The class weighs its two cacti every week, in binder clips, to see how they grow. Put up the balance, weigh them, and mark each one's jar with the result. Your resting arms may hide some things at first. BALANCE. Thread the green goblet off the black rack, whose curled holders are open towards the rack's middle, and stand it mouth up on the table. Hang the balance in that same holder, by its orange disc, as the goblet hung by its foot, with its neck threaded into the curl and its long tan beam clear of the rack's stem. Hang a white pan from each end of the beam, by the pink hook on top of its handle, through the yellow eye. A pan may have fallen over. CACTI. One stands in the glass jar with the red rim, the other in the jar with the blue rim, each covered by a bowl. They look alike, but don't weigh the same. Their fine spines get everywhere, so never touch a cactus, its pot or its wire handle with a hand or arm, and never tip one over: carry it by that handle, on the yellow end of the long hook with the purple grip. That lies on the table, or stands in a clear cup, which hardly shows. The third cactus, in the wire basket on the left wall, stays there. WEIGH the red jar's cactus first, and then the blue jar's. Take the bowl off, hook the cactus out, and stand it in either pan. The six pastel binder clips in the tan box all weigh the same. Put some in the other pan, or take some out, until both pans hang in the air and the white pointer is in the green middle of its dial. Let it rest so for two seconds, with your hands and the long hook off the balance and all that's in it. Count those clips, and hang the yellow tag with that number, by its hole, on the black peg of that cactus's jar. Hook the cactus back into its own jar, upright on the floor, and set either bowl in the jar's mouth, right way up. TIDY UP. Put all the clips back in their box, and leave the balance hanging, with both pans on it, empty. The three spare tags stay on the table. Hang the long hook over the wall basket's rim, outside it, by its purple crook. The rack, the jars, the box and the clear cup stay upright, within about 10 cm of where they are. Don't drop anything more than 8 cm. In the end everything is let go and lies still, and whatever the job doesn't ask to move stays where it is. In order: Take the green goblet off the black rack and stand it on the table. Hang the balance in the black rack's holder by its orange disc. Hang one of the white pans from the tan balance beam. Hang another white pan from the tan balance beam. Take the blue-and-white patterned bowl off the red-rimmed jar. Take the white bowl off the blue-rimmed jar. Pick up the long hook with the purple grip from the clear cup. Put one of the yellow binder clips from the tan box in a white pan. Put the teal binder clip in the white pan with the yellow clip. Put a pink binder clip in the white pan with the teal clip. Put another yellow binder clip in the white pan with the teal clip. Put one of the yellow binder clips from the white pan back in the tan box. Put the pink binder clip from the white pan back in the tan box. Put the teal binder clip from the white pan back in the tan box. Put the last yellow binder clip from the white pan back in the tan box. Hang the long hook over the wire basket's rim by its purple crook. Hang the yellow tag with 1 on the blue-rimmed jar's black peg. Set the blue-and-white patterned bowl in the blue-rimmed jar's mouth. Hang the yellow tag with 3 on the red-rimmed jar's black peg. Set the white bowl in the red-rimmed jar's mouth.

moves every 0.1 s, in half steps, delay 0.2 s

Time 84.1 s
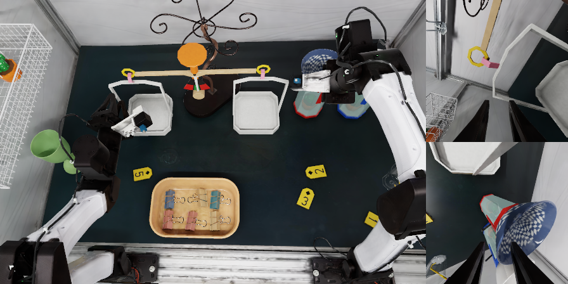C567 R564669360500590543502457590040 L426661351503501600536593498029

R496506500 L501490480
R498506500498500500460 L501488486
R500506500498500500460 L499490492
R500506500498500498482 L500492496
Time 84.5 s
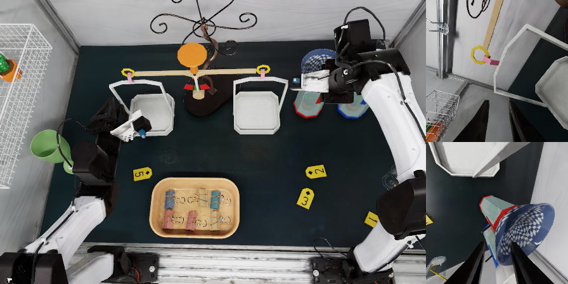C567 R563669360500590544503456590018 L426660349503501600536593498029

L500492496
L500490496
L500492496
L500492496
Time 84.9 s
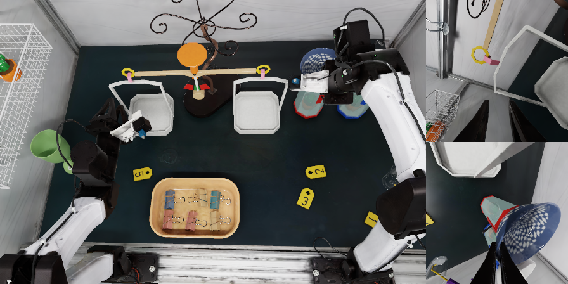C567 R563669359500590543503457590004 L426660348503501600536593498029

hold
hold
hold
hold
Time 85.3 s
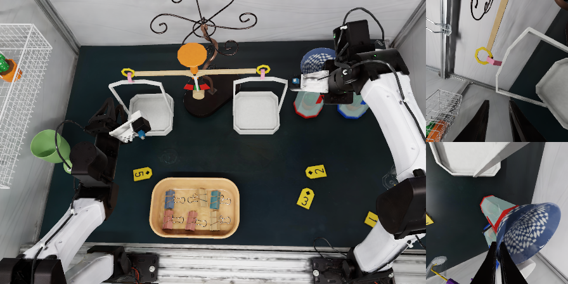C567 R563669359500590543503457590004 L426659348503500600536593499029

hold
hold
R498486498 L516510477489496491507
R498472498 L532520451478492480507
R498470498 L532518449476492480500
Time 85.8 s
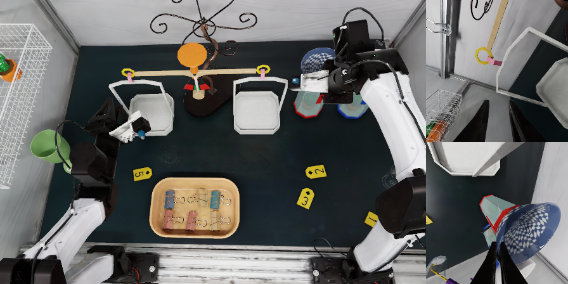C567 R563669360501590543503457590004 L426660347503501600537593498032

R498458496 L530530446470486474500
R502446498 L524552446458482473500
R502446500506500504497 L521552454460482477500
R504440498510502501497 L520540448462480477500
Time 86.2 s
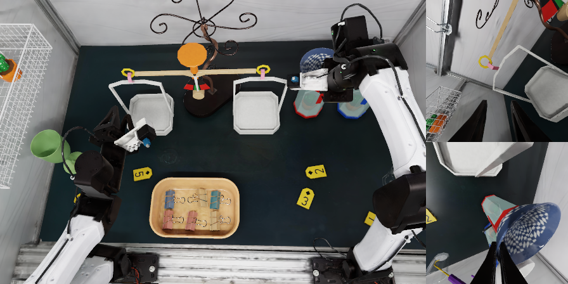C567 R563667359501592539502461592004 L434660338503511599547588489036

R503440492510502499497 L520532444460476473500
R505446492510502499497 L517520455468480478500
R504442474520502495497 L516518449468478476500
R505440454525504492497 L516526441464476475500
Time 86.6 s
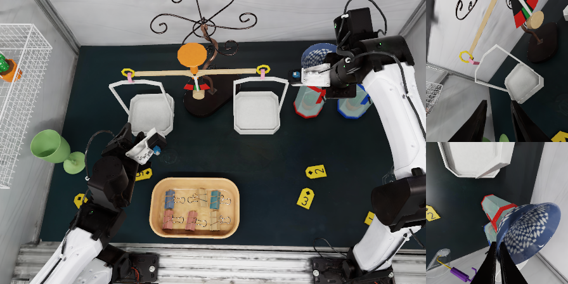C567 R562662358501591540501460591004 L441665329502528596557579476036

R505440454527504492497 L514520449470480480500
R500432448532498496497 L516516445470478478500
R498440448532492500497 L514518441468474476500
R501458454526492500497 L514512449472478480500
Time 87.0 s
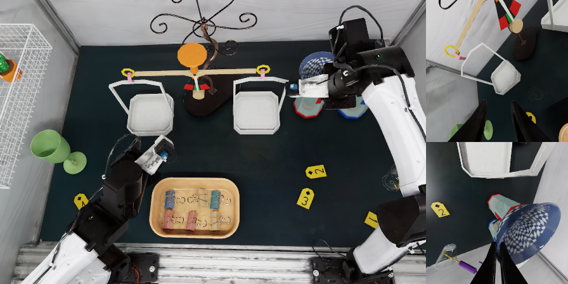C567 R560660350503591542497458591004 L445669321500543590566568468036

R494468450522486502497 L516512443472476478500
R488476449520480504497 L515518437468474478500
R489480457518482505497 L516512443473478482500
R484482451517478507497 L518512441472476480500
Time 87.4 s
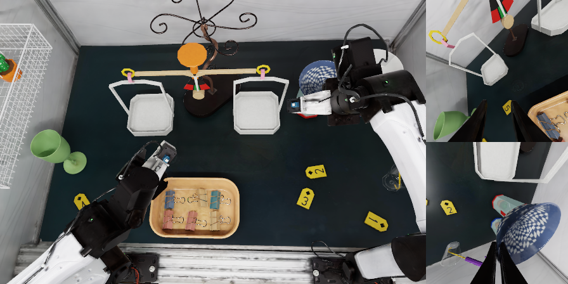C567 R560661339501590544491456589004 L451670312502556583575554462036

R478488449515474509497 L517514433470474478500
R480490453513476509497 L516508441477478482500
R478494451511474509497 L517506439474476480500
R476498450511472511497 L519510432472476480500
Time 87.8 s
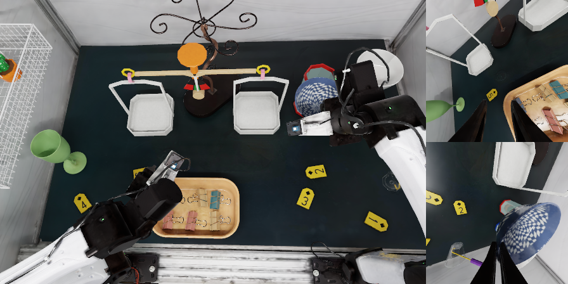C567 R557665329495590542482458589004 L458673302503568573582540459036

R476502454511472509497 L523508434474480480500
R474504452511470509497 L525510428472480478500
R472506454511470511497 L523510426472478478500
R474508454509472511497 L527508426472478480500
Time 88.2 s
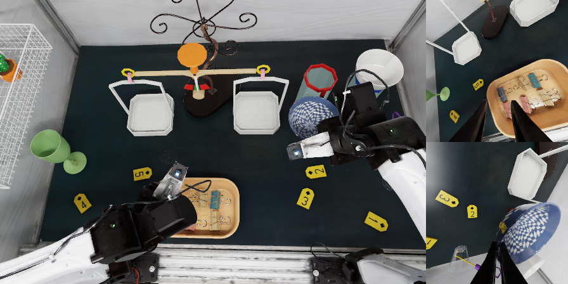C567 R555669320488591539471459587004 L463675292506577564589525461036

R474510454509472511497 L526508424474478480500
R473510456509470511497 L526508422474478480500
R471514456509470509497 L528508418474478480500
R468522450507466510497 L516502445483480487500
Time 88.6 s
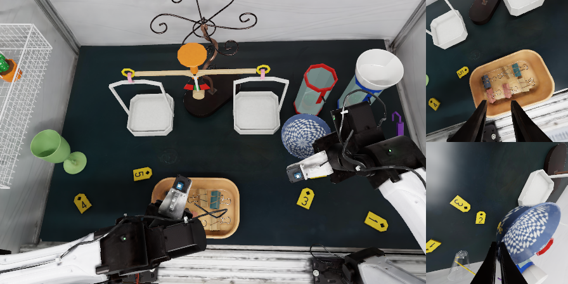C567 R552674310481592534460461583004 L469678280512584553593509464036

R466528446507464510497 L502498474490484495500
R471522458507470512497 L494494494496488500500
R469524458509468511497 L492492501500494502500
R465528460511466509497 L494492500
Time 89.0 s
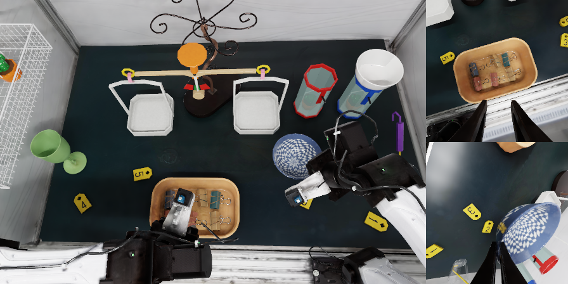C567 R548682300475593526446464576004 L472679273515587547595500470036

R467524464511470509497 L494492502
R467528464511470509497 L494492502
R470526472511472509497 L494496504
R470528472513472509497 L496498504
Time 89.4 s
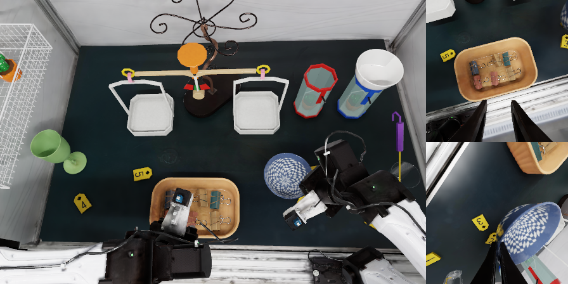C567 R545689293472594522436465568004 L471678273514587547596500472036

R475514484511480509497 L498498504
R477510492513482509497 L498498504
R478506498513486509497
R478510496513486509497
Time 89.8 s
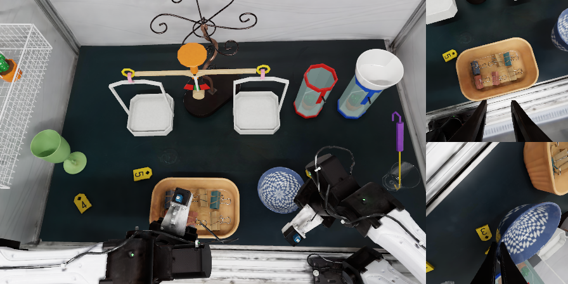C567 R542695288470594519427465559004 L471678273513587548596501472036

R482508495513488507497
R484504499513490507497
R486502501513492507497
R488502503513492507497
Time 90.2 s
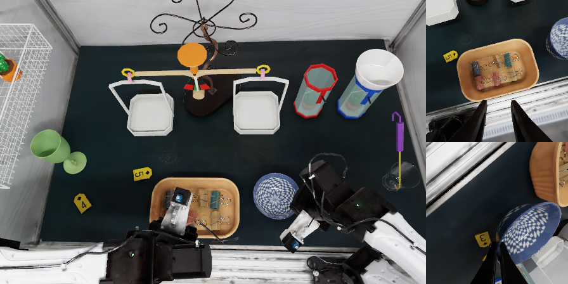C567 R540698285469594517423465554004 L471678273513587548596501472036

R490504501513492507497
R490502503513492507497
R490496507511496507497
R493492511511498507497
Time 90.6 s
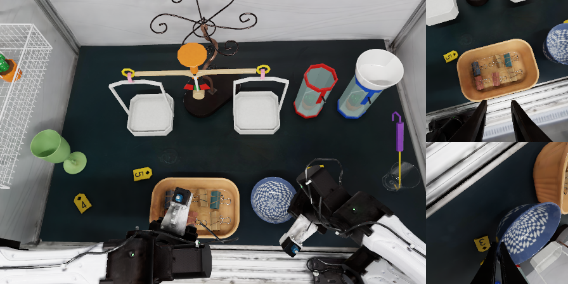C567 R540700284469594517421465550004 L471678273513587548596501472036

R493490511511500507497
R495490510511500507497
R495490508509500507497
R495490508509500507497
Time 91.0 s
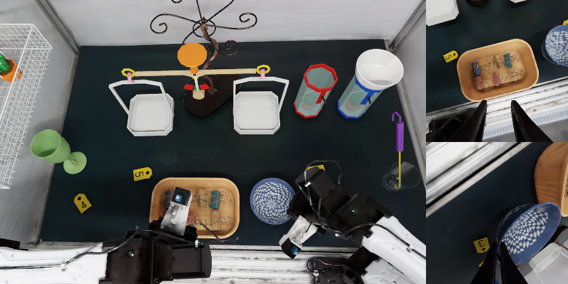C567 R539700284468593518421464549004 L471678273513587548596501472036

R497492508506500506497
R496496506
hold
hold
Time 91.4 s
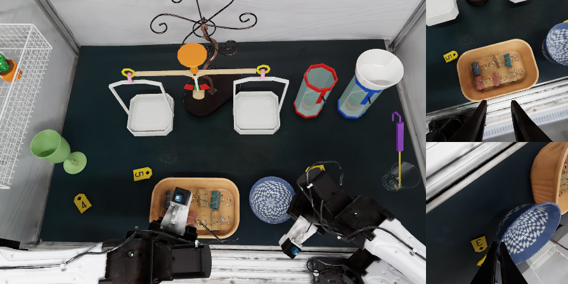C567 R539699285466592520421461547004 L471678273513587548596501472036

hold
hold
R502514500498500498497
R502524500496500496497
R504528500496500494497
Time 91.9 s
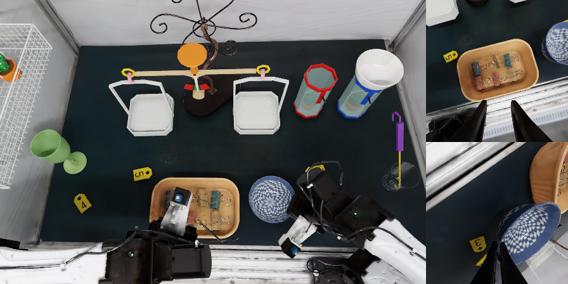C567 R538700285466592521421460547004 L471678273513587548596501472036

R502528502496500494497
R502524504
R502522504
R502518504498500496497
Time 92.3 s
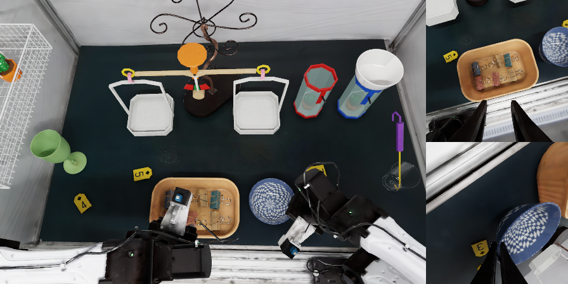C567 R539704285468593519420463548004 L471678273513587548596501472036

R502518504
R500518504
R502520502
R502514502
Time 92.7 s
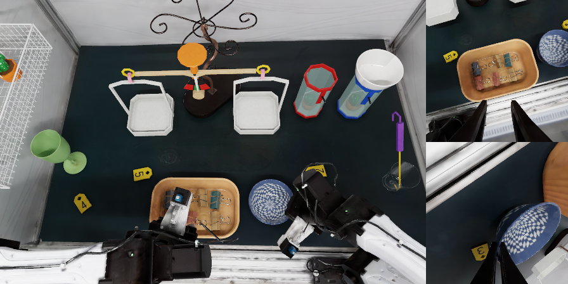C567 R539707285468593518420464548004 L471678273513587548596501472036

R502510502
R502504502500502498523
R502504500500502498523
R504506498498502496517
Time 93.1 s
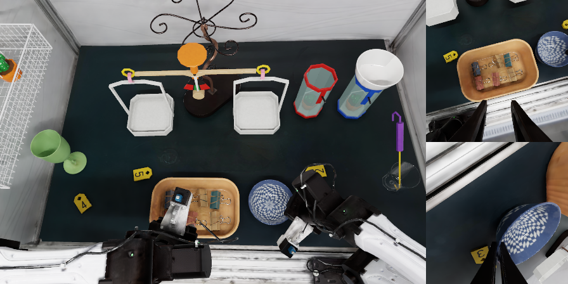C567 R538707286467593519420462547017 L471678273513587548596501472036

R510508493496502494500
R511510491496502494500
R511508491496502494500
R509508491496502494500
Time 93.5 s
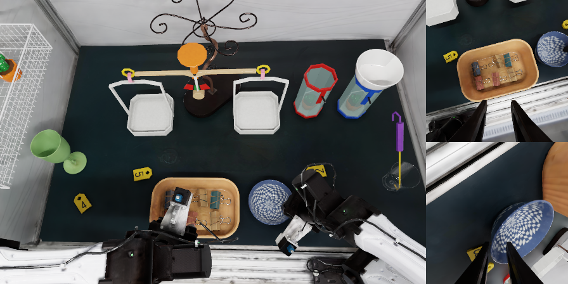C567 R538707286467592520421461547025 L471678273513587548596501472036

R509508491496502496500
R508506493
R504504496
hold
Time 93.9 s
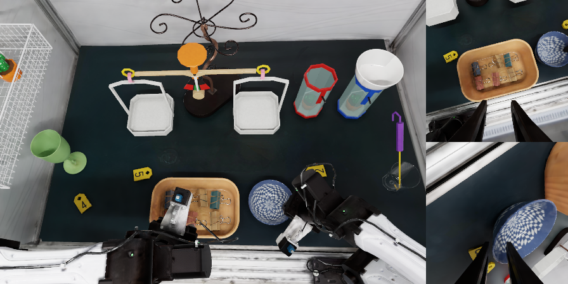C567 R539708286468593519420463548025 L471678273513587548596501472036

hold
hold
R508480495
R514458493
R529430506504506498515
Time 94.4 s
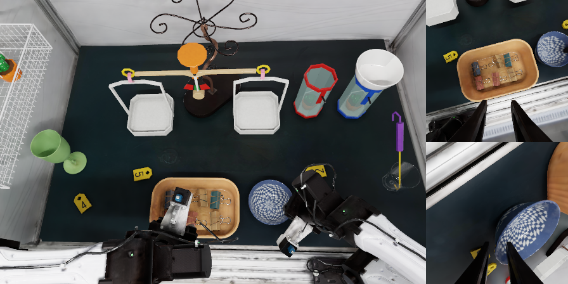C567 R539708285469593519420464548025 L471678273513587548596501472036

R536408523510514495515
R549398544511522491508
R562400556511528487500
R569404567511532483500
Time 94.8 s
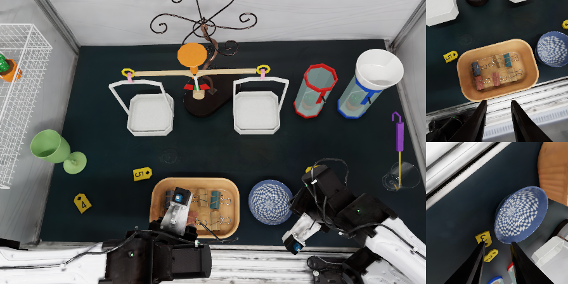C567 R544696289471593525425462554040 L471678273513587548596501472036

R569410571509532483500
R566414577509530483500
R566416581509530483500
R567418587509530483500
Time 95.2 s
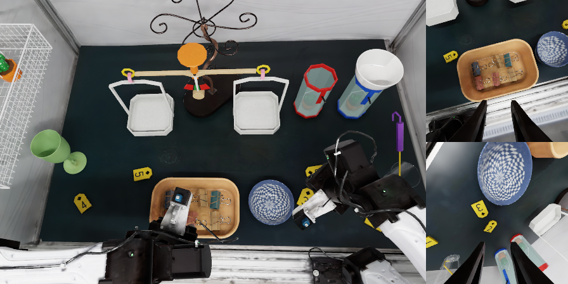C567 R555682301484593534435464567040 L471678273513587548596501472036

R567420591507530485500
R562432584507528485500
R556442574505524488500
R549450565505522488500
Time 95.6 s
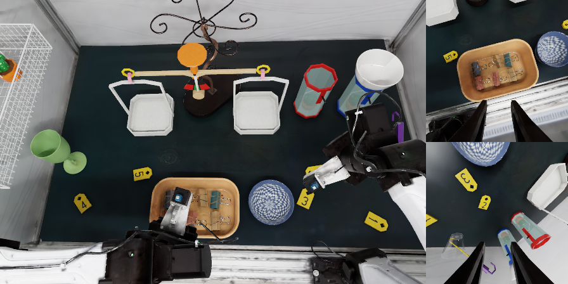C567 R565670316497592538447466578040 L471678273513587548596501472036

R549452565503522488500
R553454568505522488500
R553456568505524488500
R557462566503524488500
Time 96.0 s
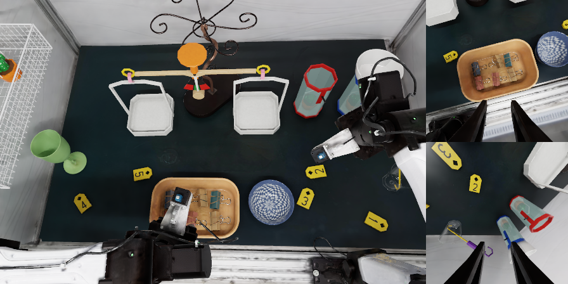C567 R573663328507592539455468584040 L471678273513587548596501472036

R559464568503524488500
R561468566503522488500
R565476565501522486500
R565482563501522486500
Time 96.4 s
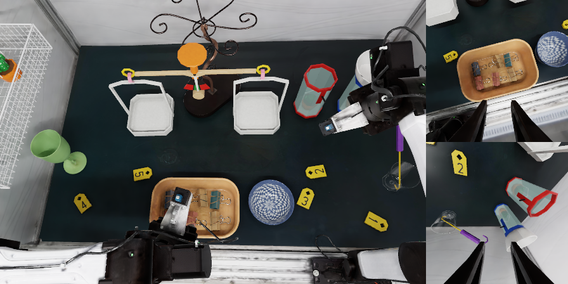C567 R582659340517591538464470588040 L471678273513587548596501472036

R562486558499520486500
R547490541499514488500
R542492531499512488500
R538494525501510490500
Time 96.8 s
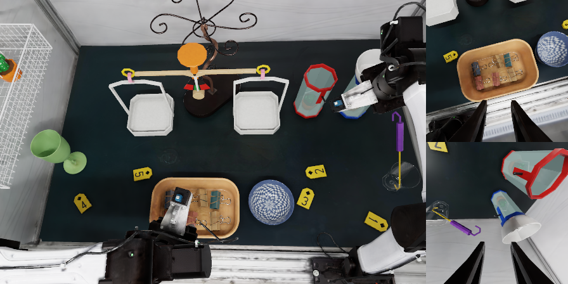C567 R590658348525590535471472591040 L471678273513587548596501472036

R538494527501508490500
R536496525501508490500
R530496524501506492500
R526494520501504492500
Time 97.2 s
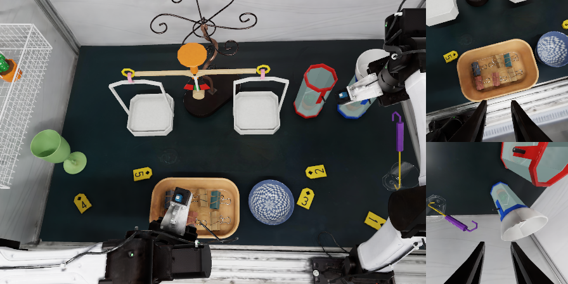C567 R595659351530590533474475593040 L471678273513587548596501472036

R523494518501504492500
R521494518501504492500
R521494518502504494500
R521496516502504494500
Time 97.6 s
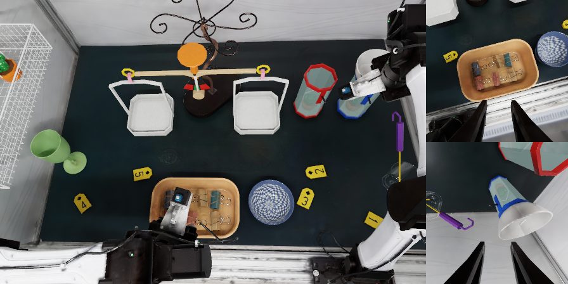C567 R597659354533589532476475594040 L471678273513587548596501472036

R517494513
R511492509
R509492509
R507492510
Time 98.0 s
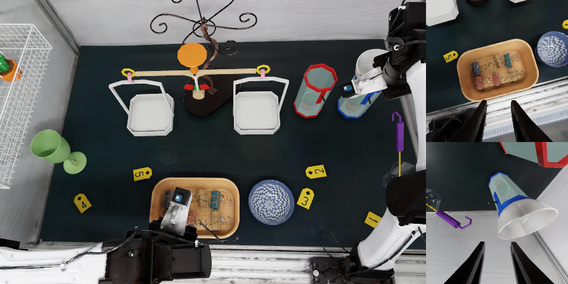C567 R599660355534589531477476594040 L471678273513587548596501472036

R507492508
R507492508
R507494508
R504498504
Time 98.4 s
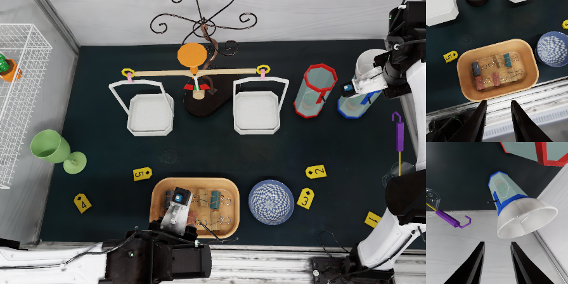C567 R599659355535589531477476594040 L471678273513587548596501472036

hold
hold
hold
hold
